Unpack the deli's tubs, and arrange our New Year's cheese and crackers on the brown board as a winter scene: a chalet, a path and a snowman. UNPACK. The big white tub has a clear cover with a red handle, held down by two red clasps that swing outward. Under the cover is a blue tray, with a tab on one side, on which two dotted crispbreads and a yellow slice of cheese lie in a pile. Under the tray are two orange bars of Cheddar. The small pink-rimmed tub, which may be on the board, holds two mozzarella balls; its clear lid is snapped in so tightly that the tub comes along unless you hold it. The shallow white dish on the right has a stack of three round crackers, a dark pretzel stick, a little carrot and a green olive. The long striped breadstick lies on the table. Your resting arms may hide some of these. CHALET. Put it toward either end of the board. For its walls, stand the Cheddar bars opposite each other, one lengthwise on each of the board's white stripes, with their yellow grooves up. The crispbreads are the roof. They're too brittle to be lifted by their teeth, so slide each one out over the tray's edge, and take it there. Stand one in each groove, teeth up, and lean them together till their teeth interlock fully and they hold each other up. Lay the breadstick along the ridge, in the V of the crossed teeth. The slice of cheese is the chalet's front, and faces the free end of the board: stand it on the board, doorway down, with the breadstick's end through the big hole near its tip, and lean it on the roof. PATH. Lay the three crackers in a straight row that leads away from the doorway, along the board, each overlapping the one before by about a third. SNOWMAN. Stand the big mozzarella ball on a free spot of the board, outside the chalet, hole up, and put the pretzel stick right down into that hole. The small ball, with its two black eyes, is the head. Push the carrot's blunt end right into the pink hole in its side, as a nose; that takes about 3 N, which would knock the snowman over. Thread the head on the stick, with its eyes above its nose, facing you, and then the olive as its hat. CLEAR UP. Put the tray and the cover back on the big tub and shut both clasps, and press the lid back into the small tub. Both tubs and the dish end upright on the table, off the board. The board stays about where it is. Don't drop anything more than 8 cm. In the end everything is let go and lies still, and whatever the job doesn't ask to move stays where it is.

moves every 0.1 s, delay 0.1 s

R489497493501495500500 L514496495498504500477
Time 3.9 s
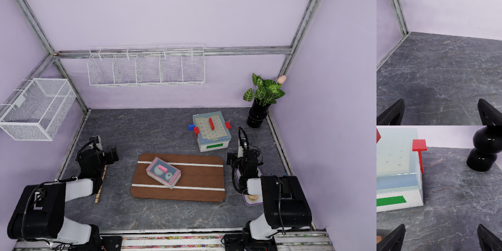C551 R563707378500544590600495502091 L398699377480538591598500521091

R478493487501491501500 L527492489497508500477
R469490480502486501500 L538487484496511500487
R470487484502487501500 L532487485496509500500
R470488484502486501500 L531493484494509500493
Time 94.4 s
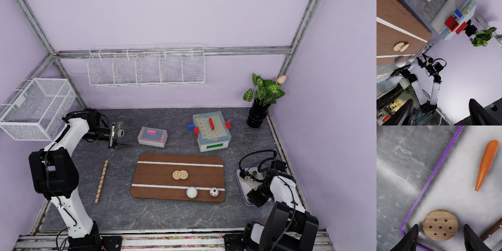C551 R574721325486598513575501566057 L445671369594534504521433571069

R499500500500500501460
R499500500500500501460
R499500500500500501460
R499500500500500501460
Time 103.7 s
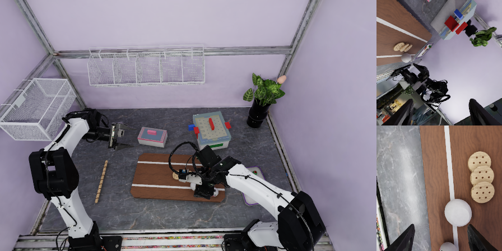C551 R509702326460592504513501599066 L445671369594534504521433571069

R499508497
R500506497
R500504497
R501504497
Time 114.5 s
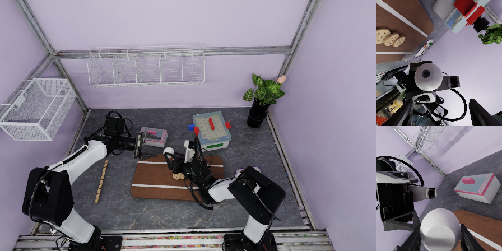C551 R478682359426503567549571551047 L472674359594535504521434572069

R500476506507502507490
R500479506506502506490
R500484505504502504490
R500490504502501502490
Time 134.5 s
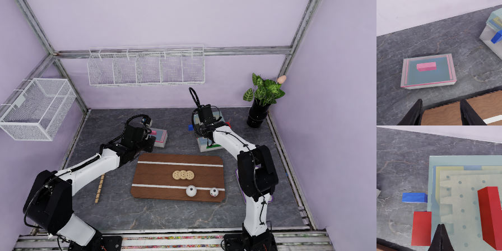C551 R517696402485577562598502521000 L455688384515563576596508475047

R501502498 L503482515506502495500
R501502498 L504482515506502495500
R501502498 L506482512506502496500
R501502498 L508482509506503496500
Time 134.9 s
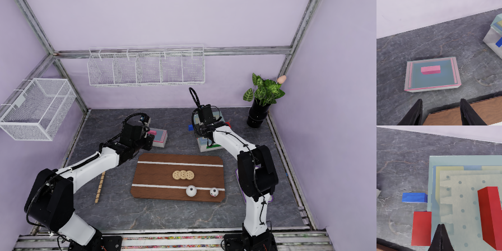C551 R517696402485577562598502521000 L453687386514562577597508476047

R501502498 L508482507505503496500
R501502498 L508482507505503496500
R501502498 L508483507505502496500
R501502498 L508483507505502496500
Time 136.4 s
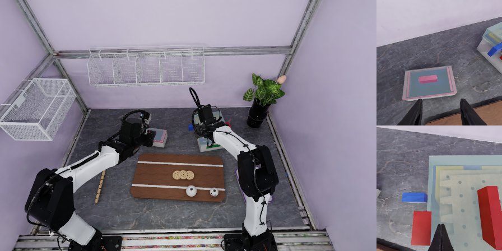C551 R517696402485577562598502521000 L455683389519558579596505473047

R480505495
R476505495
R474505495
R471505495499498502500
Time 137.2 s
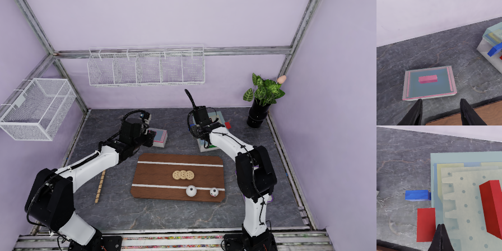C551 R515696400491577563599498517000 L455683389519558579596505473047

R483464497499496504500
R487449502502496505500
R486450509507497506500
R486455514510498506500
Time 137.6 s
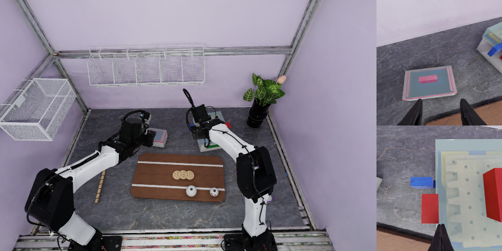C551 R515693395491583555598498519000 L455683389519558579596505473047

R485463514511498506500
R485463516512498506500
R484461520514498507500
R483460521515499508500
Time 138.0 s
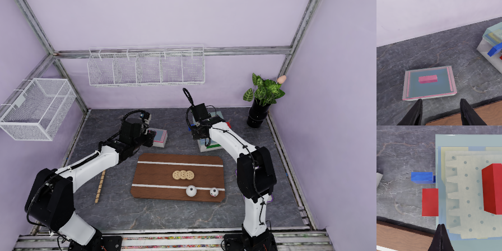C551 R515693394492585552598498520000 L455683389519558579596505473047

R485463521514499507500
R488470517512499506500
R490478511509499505500
R493486507506499503500
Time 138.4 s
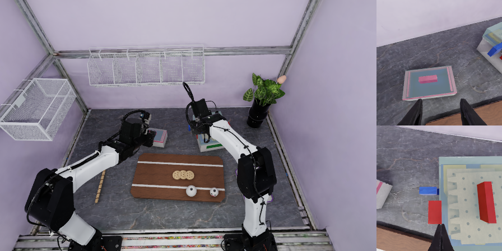C551 R513686398488580558598500520000 L455683389519558579596505473047

R495492504504500502500
R498497502
hold
hold
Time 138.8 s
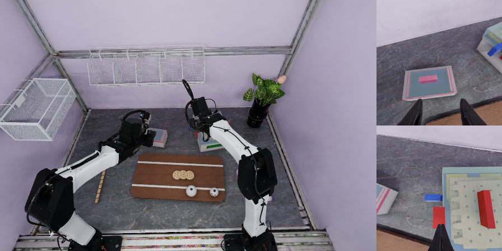C551 R511683399486577562598501521000 L455683389519558579596505473047

R501502499
R501502498
R501502498
R501502498
R501503499
R501503499
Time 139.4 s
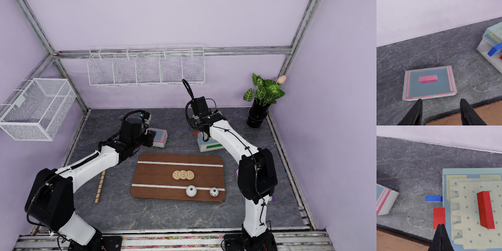C551 R511682400486577563598502521000 L455683389519558579596505473047

R501504499
R501504499
R501504499
R501503499
R501503499
R507511501
R514519504
R513517504
R514513508
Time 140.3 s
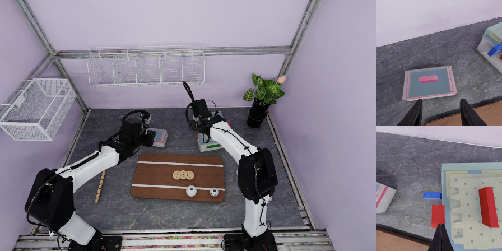C551 R513687398486579560598502520000 L455683389519558579596505473047

R513509511503498500500
R511509510503498500500
R508510508502498499500
R504508508503498500500
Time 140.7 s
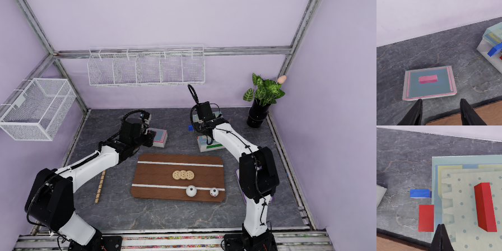C551 R517691400487579560598502519000 L455683389519558579596505473047

R502509507503498500500
R502508506
R503508506
R502507506
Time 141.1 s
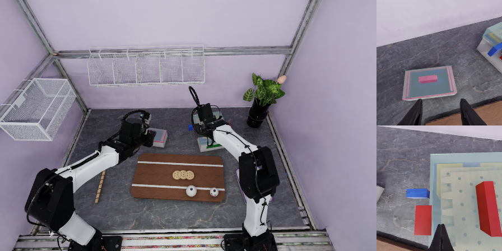C551 R517693400485578561598503520000 L455683389519558579596505473047

R503511505
R503512505
R503509505
R503506506
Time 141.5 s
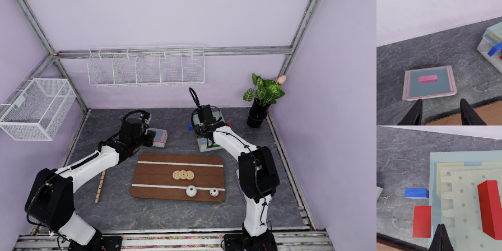C551 R517695400485578561598503520000 L455683389519558579596505473047

R503506505
R503506505
R503507504
R503507504
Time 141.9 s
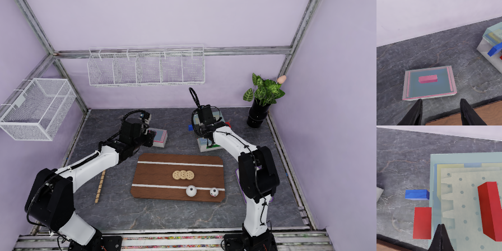C551 R517695401485577562598503520000 L455683389519558579596505473047

R503507503
R502508502
R501508501
R500507500
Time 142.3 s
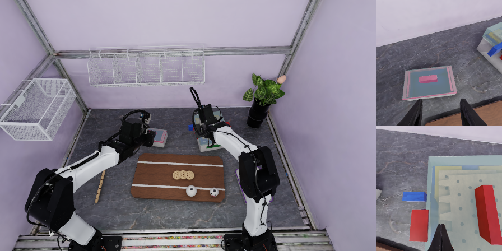C551 R518695401485576563598502521000 L455683389519558579596505473047

R500505500
R500503499
R500503499
R500503499
R500503499
R500503499
R500503499
R500503499
R500503499
R500503499
R496503498
R492504497
R488504496
R486504496
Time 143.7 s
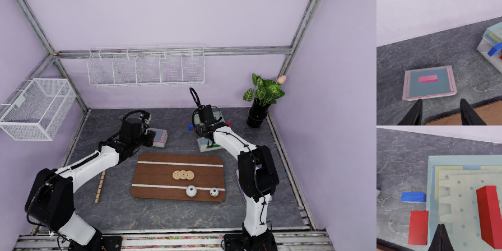C551 R517696402485576563598502521000 L455683389519558579596505473047

R487504496
R486504495
R486504494
R485504493
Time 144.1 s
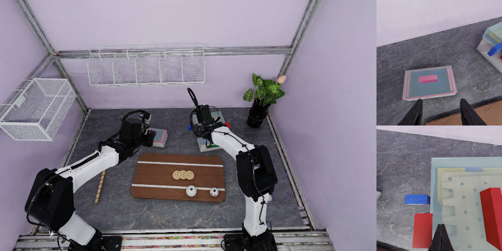C551 R516696402486576564598501520000 L455683389519558579596505473047

R484504492497499500500
R484505491497499500500
R484504491497498500500
R485504491497498500500
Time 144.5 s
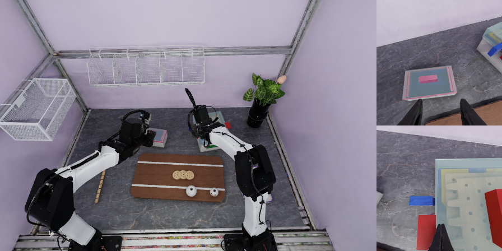C551 R514696402487575565598500519000 L455683389519558579596505473046

R487504491496498501500
R488505491496498501500
R489505491496498501500
R489504491496498501500
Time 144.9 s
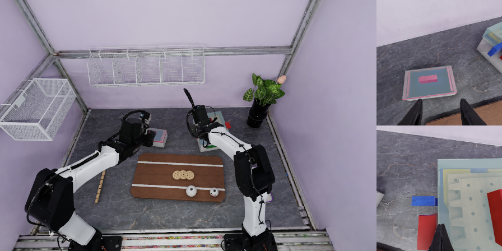C551 R513696402487575565598500519000 L455683389519558579596505473047

R489505491496498501500
R490505492497498501500
R493504493497498501500
R497504494497499501500
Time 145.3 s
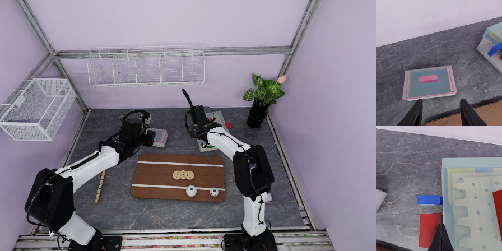C551 R510697401487577563598500520000 L455683389519558579596505473046

R501497500
R504488506504502501500
R504486508506502501500
R504486508506502501500
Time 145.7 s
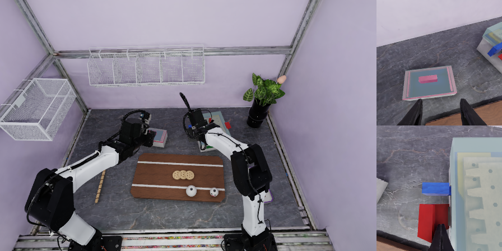C551 R509700398485580558597502522000 L455683389519558579596505473046

R504486508506501501500
R503487507505501501500
R501488505504501501500
R502489504504500500500
R502491503
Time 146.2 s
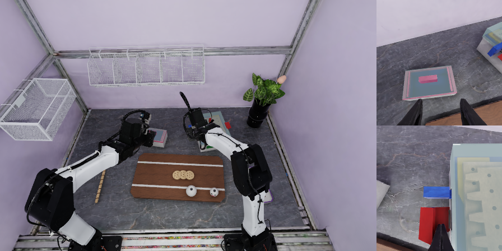C551 R508699399484579560597502522000 L455683389519558579596505473046

R503494502
R503499500
R503503499
R503504499
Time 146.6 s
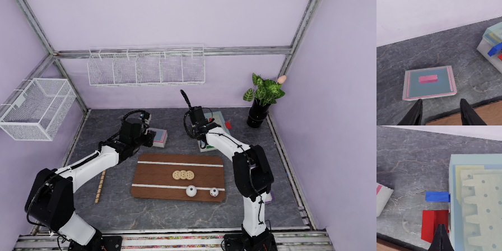C551 R508696400484577562597503522000 L455683389519558579596505473046

R502503499
R501502499
R500502499
R500503499
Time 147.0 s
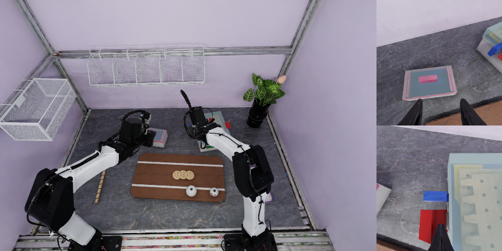C551 R509697400485577562597502522000 L455683389519558579596505473046

R500502499
R501484497
R503466496498501500500
R513447498
R521431503
R534446504
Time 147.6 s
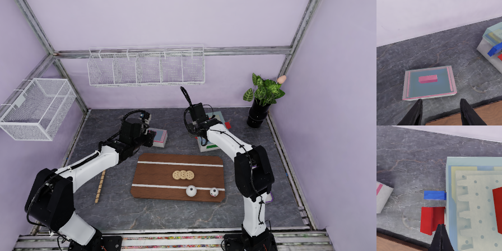C551 R511689400486578561598501521000 L455683389519558579596505473046

R541470503
R536493500497498500500
R532503501496496500500
R530503502497495501500
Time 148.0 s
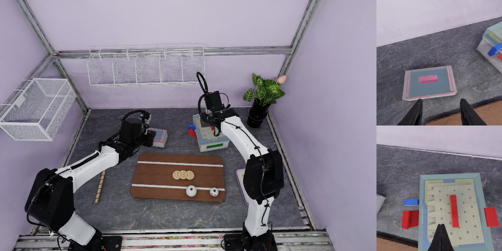C551 R526677403489576564599500517000 L455683389519558579596505473046

R529501502498495501500
R532503504499496502500
R531506505499495502500
R520506503500495502500
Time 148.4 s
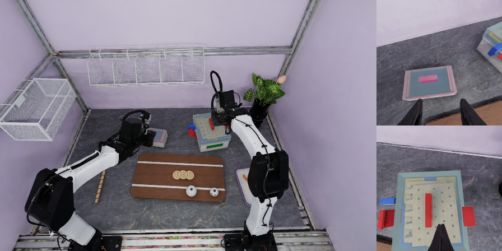C551 R539679405490578562599500516000 L455683389519558579596505473046

R510514504501495502500
R501522505501495502500
R497524505502495503500
R496520507503496503500
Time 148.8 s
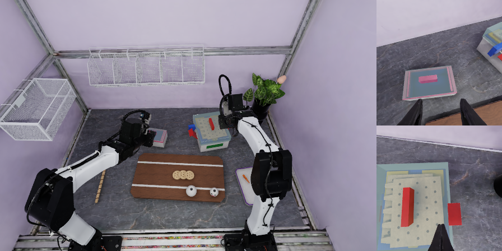C551 R546686405490579560598499518000 L455683389519558579596505473046

R497517509503497503500
R497514509503497503500
R496513509503497503500
R495513507502497503500
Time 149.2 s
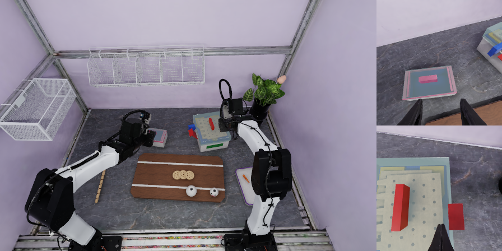C551 R547690406489578561598499519000 L455683389519558579596505473046

R494513506501498503500
R494513506500498503500
R494515506500498503500
R494518505500498503500
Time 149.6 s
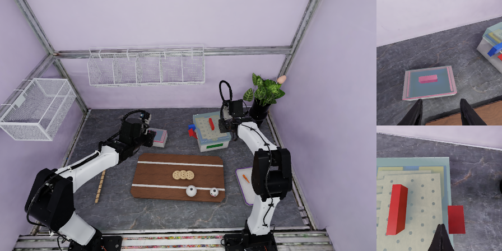C551 R547692406488577562598499519000 L455683389519558579596505473046

R494519504499498502500
R494517504498498502500
R495513505499498502500
R495512505499498502500
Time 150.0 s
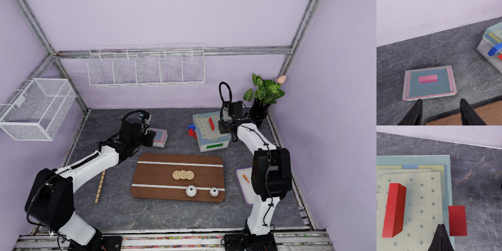C551 R547694406488577563598499519000 L455683389519558579596505473046

R495511504499498502500
R495512503498498502500
R495511502498498502500
R496507501
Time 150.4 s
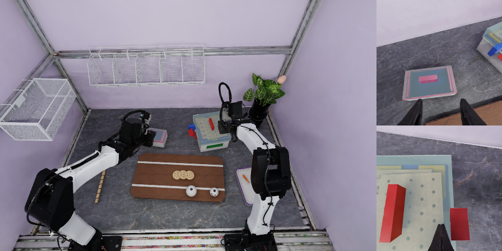C551 R546695407487577562598500520000 L455683389519558579596505473046

R498503501
R499503500
R499503499
R500503499
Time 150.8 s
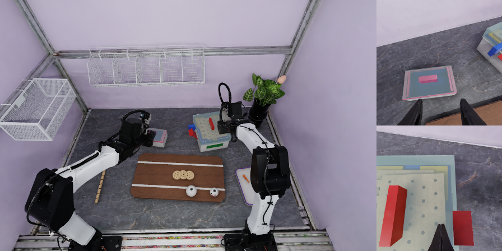C551 R545696408485577563598501521000 L455683389519558579596505473046

R500503499
R500503499
R500503499
R500503499
R500503499
R500503498
R500503498
R500503498
R504503499
R508504500
R512504501
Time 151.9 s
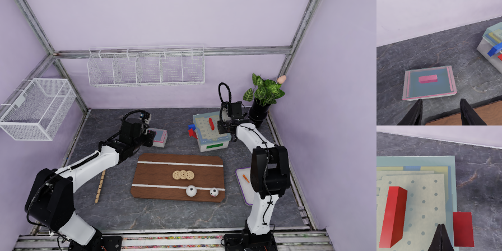C551 R545696408485577563598502522000 L455683389519558579596505473046

R515505501
R513504500
R514504500
R516505500499502498500
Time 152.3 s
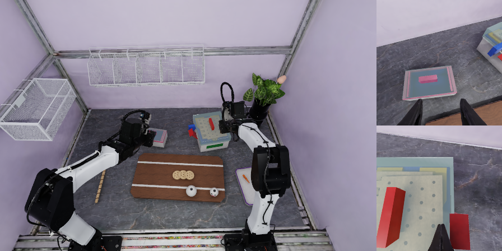C551 R546696409482576562597504524000 L455683389519558579596505473046

R516505500499503498500
R518505500499503498500
R518505500498503497500
R519505500498503497500
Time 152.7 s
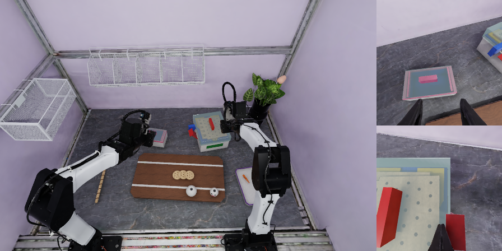C551 R548696409481576562597505524000 L455683389519558579596505473046

R518505499498503496500
R515505498498504496500
R513505497498504496500
R513505497498504497500
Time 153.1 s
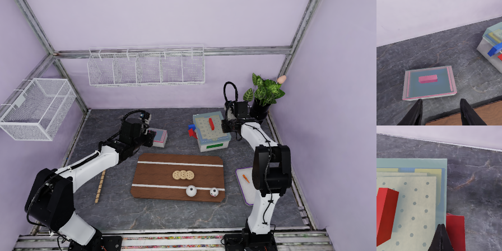C551 R549696410480575563597505525000 L455683389519558579596505473046

R513505497498504497500
R513505497498504497500
R512505497498504497500
R509505497498503497500
R506505496498502498500
R504505496498501498500
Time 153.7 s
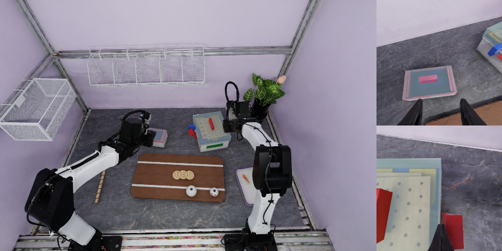C551 R551696410482576563597503523000 L455683389519558579596505473046

R504505496498501498500
R505503496498502498500
R505501496497502498500
R505502496497502498500
R504502496498502499500
R500481497
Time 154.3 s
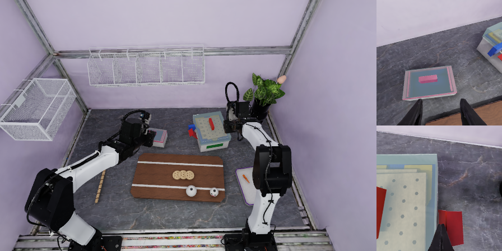C551 R553698409486578560598502520000 L455683389519558579596505473046

R492453500504498502500
R480432503506497503514
R478432508510496504506
R470429505510496504500
